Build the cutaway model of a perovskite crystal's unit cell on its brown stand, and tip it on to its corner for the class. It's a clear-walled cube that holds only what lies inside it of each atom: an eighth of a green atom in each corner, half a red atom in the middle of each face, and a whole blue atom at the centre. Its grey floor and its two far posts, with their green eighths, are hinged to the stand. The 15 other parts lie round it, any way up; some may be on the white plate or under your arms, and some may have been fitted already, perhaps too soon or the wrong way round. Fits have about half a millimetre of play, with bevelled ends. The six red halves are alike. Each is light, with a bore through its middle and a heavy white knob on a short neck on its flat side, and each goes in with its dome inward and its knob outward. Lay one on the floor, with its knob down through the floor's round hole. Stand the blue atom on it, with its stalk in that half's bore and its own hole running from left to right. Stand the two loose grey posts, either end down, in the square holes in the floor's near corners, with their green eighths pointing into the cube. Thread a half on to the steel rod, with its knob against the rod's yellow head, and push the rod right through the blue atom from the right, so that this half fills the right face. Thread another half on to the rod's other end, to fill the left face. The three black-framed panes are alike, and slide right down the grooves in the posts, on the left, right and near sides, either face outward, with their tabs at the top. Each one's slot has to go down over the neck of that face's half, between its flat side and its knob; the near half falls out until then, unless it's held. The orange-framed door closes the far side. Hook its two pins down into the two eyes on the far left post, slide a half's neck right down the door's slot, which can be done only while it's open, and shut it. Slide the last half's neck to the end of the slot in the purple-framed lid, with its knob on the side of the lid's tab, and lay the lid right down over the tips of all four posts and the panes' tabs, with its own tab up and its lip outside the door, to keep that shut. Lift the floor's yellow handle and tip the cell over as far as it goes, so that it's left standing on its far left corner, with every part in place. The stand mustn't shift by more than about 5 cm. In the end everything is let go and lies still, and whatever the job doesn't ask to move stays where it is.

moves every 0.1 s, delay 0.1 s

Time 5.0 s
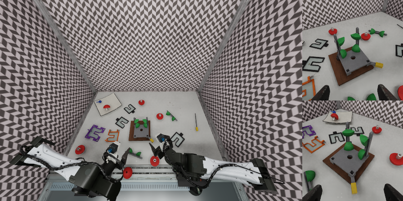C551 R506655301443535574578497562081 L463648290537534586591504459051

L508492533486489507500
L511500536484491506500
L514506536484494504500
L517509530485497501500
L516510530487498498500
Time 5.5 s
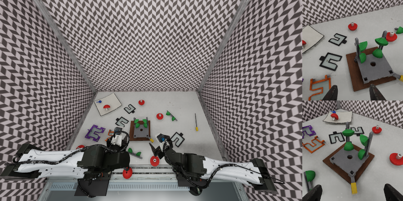C551 R506655301443535574578497562081 L460647308510548587598512482041

L514510532489498496500
L511511536491497495500
L514506526493500494500
L512507525494501493500
L508508529495500492500
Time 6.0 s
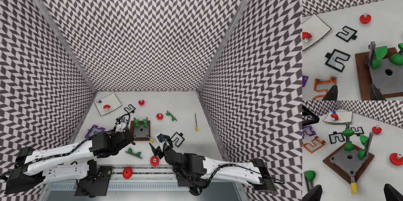C551 R506655301443535574578497562081 L458653320500556583599514490041

L503512536495498492500
L507510527496500493500
L506512526496501493500
L503512528497501493500
L496515535497499493500
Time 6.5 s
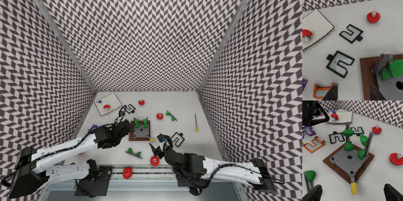C551 R506655301443535574578497562081 L452657331494560580599513498041

L501511527498500493500
L502509527500502492500
L499509529501502492500
L492513535500500492500
L497508528501501492500
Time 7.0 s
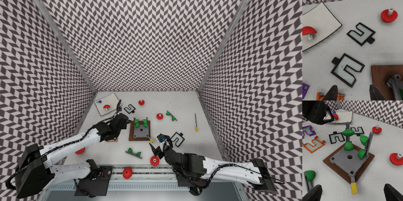C551 R506655301442535574578497562081 L443664341487563576599514506041

L498506527502502492500
L495506529503502492500
L489509534503501492500
L494506528503502493500
L495504527504503493500
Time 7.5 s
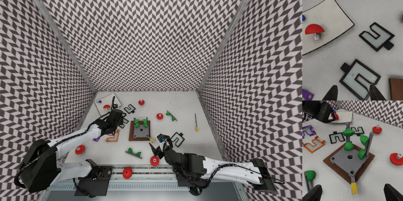C551 R506655301442535574578497562081 L433670349482565573598514512041

L492503529505503493500
L484507533505502493500
L489504527505502493500
L491503527506503493500
L489502528507502493500
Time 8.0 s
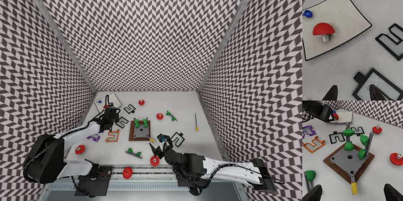C551 R506655301442535574578497562081 L424675355479566572598513516041

L482506531506501494500
L486503526506501494500
L487501526507503495500
L485501528508503495500
L480504530508502495500
